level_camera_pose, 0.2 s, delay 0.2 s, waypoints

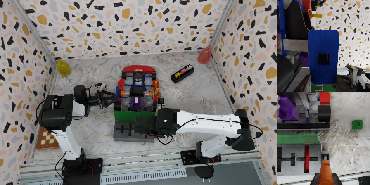R 81 728 296, 3 87 49, 100 -1 -5, 19. L -149 795 477, 98 4 20, 3 -100 6, 36. Camera 910, -1 84 54, 100 2 0
R520682324503587549600499495019 L463699369598504520503400506036

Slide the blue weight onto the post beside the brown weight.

R520682324503587549600500495005 L463699368598504518503400505026
